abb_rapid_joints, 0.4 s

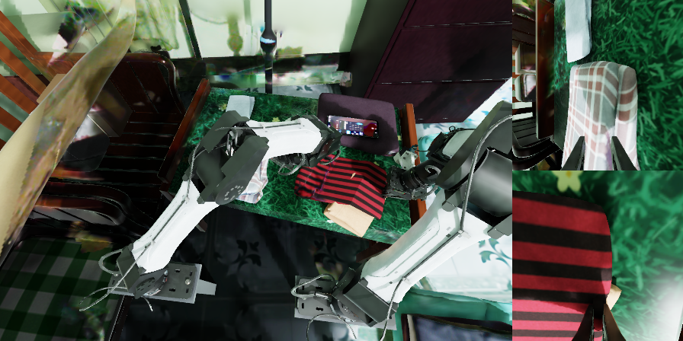R joints -35 121 69 -43 -13 -22, 300 -377 31, 7 24 -97, -22 -94 -25, 9. L joints -48 146 113 -70 -49 -39, 388 -17 82, 47 62 -64, -5 -70 -71, 27. Camera -17 -60 686, 48 10 -87, 11 -99 -5
T_ROB_R: MoveAbsJ [-34.5,121.0,69.0,-42.5,-13.4,-22.2], vmax, fine, tool0;
T_ROB_R: g_MoveTo 8.8;
T_ROB_L: MoveAbsJ [-48.2,146.3,112.9,-69.8,-49.2,-39.5], vmax, fine, tool0;
T_ROB_L: g_MoveTo 26.7;

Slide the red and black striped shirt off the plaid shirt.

T_ROB_R: MoveAbsJ [-35.3,121.1,68.4,-41.9,-9.5,-22.7], vmax, fine, tool0;
T_ROB_R: g_MoveTo 0.0;
T_ROB_L: MoveAbsJ [-48.4,147.1,113.3,-72.0,-50.6,-40.1], vmax, fine, tool0;
T_ROB_L: g_MoveTo 25.7;
